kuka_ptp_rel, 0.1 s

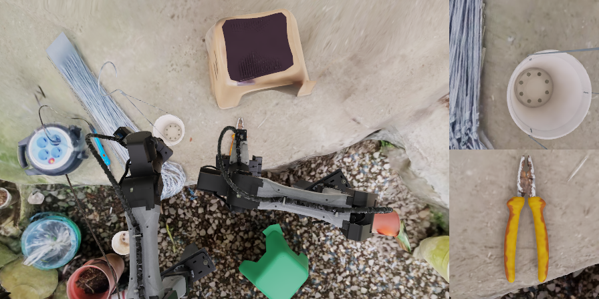R joints 49 97 82 -73 24 82, 256 -84 161, 33 -25 -91, -55 -84 3, 84. L joints -23 103 90 -50 -4 -39, 408 112 172, 44 -10 -89, 24 -95 23, 44. Camera 274 -43 982, 3 -2 -100, -50 -86 0

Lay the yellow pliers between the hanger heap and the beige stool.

R: PTP_REL {A1 -0.01, A2 -0.04, A3 -0.05, A4 0.00, A5 0.00, A6 -0.01}
R: GRIP(83.5)
L: PTP_REL {A1 -0.03, A2 -0.13, A3 -0.22, A4 0.33, A5 -0.04, A6 0.02}
L: GRIP(44.4)
